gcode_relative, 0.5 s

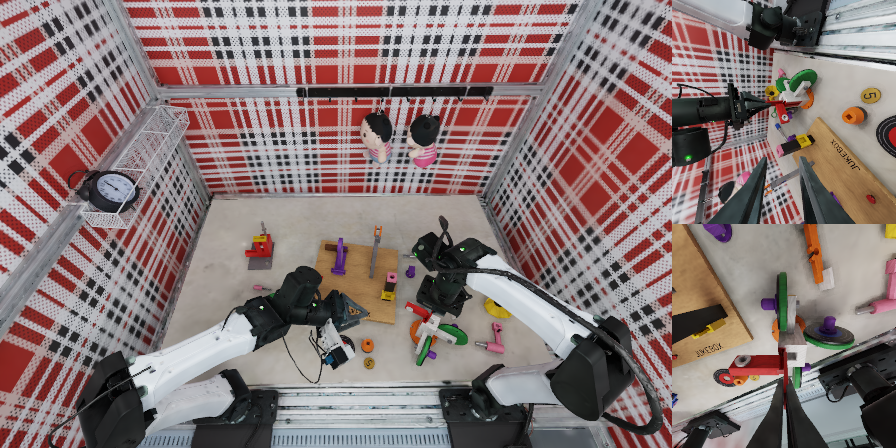R 191 -194 153, 0 -1 -100, -51 -86 1, 4. L 151 3 203, 9 -87 -48, -14 47 -87, 35. Camera -126 56 880, 64 0 -77, -1 -100 0

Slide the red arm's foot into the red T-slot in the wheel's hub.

T1 G91 G1 X0.3 Y-0.1 Z-2.1 A-0.1 B0.1 C-0.8 S0.0
T2 G91 G1 X0.0 Y0.0 Z0.0 A-0.2 B0.0 C0.1 S34.7
